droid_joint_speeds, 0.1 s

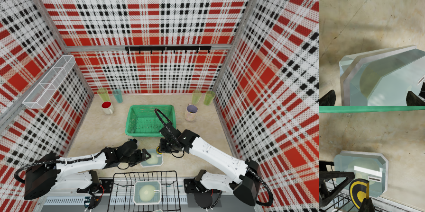R joints 50 67 59 -56 -6 51, 159 -86 157, 19 39 -90, 5 -92 -39, 2. L joints -58 71 29 -7 10 -72, 138 27 53, 19 -63 -76, 11 -75 65, 88. Camera -123 -72 866, 65 1 -76, 0 -100 -1

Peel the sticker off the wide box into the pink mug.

[-1.14, 0.37, 0.51, -0.26, -0.16, -0.61, 1.00, 0.00, -0.01, 0.06, -0.28, 0.00, 0.00, 0.07]
